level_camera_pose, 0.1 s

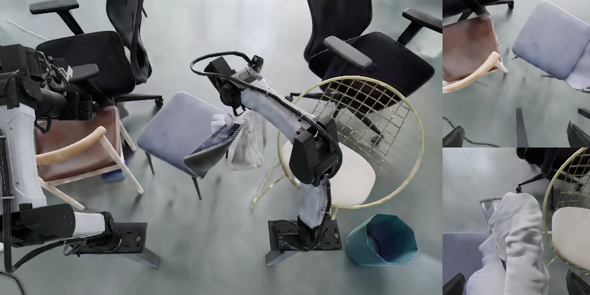R 95 684 589, 37 67 64, 85 4 -53, 92. L -386 581 434, 0 87 48, 100 -1 1, 92. Camera 1564, 0 87 49, 100 0 0
R524671397537567564585504447092 L404645358500587548600499501092

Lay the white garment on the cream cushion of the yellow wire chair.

R527678398538570561586498449092
